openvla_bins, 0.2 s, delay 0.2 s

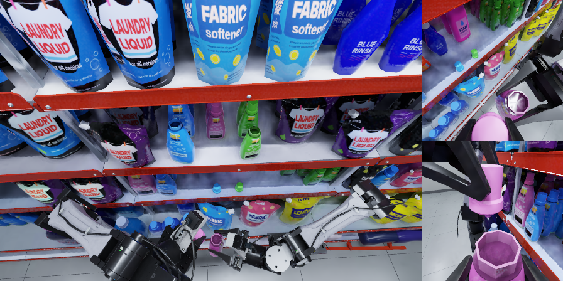R 12 298 673, -94 -20 26, 31 -80 51, 50. L -36 257 619, 58 -7 81, 71 54 -46, 31. Camera 969, -3 -54 -84

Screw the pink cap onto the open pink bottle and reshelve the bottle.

128 128 128 128 128 128 23 133 131 123 129 129 129 0
